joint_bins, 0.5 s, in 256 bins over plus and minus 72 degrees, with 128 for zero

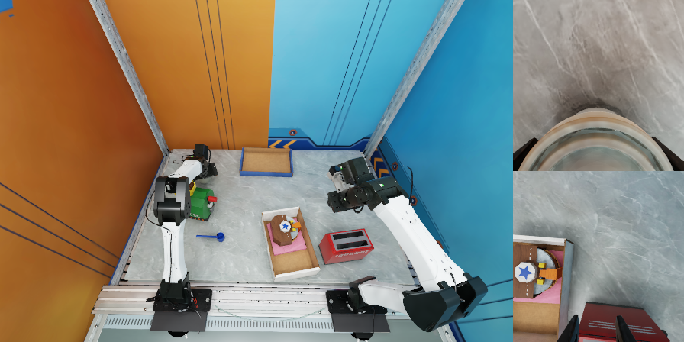R joints 16 73 78 -70 1 2, 271 -228 234, 41 10 -91, 25 -97 0, 31. L joints -1 133 103 -32 -10 -21, 554 324 32, 46 17 -87, 37 -93 1, 93. Camera -123 40 882, 64 1 -77, 1 -100 0

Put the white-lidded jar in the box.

128 128 128 128 128 128 87 128 128 128 128 128 128 255
